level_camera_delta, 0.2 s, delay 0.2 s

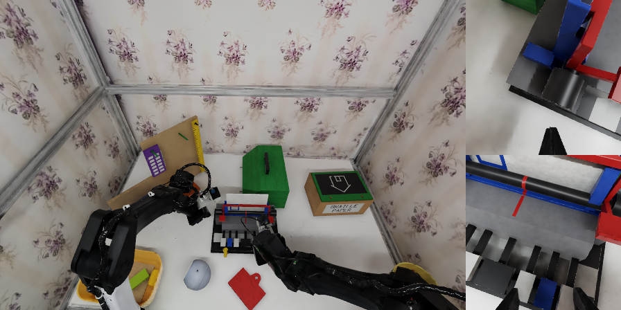R 100 774 331, -17 69 70, 96 -4 27, 44. L -102 781 435, 53 83 17, 39 -5 -92, 0. Camera 851, 0 72 70, 100 1 0

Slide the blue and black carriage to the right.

R502502499499500499501 L503488509507499500500
